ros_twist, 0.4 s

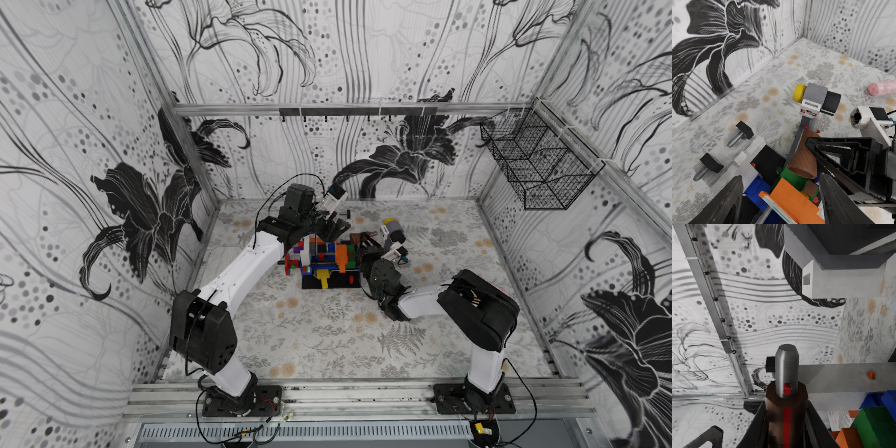R 405 -30 182, 98 19 0, -1 5 -100, 26. L 404 46 274, 52 -66 -54, -79 -62 0, 55. Camera -129 58 895, 64 0 -77, -1 -100 -1

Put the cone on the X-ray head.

right_twist: {linear: {x: 0.019, y: 0.001, z: -0.031}, angular: {x: 0.00, y: 0.00, z: -0.02}}
right_gripper: {position: 0.000}
left_twist: {linear: {x: 0.001, y: 0.001, z: 0.000}, angular: {x: 0.00, y: 0.00, z: 0.00}}
left_gripper: {position: 0.056}
